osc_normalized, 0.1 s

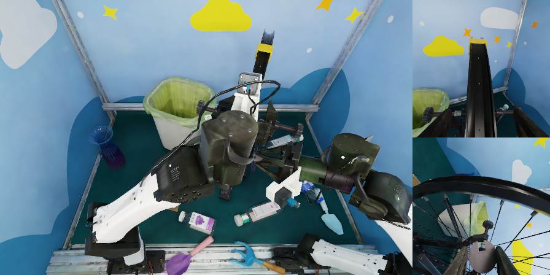R 168 -75 440, 45 85 -28, 27 17 95, 32. L 227 -32 578, 92 -39 0, -39 -92 9, 68. Camera -101 86 870, 61 -4 -79, -3 -100 3

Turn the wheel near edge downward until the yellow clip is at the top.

[0.000, 0.000, 0.000, 0.000, 0.000, 0.000, 0.39, 0.001, -0.002, -0.001, 0.000, 0.000, 0.000, -0.52]
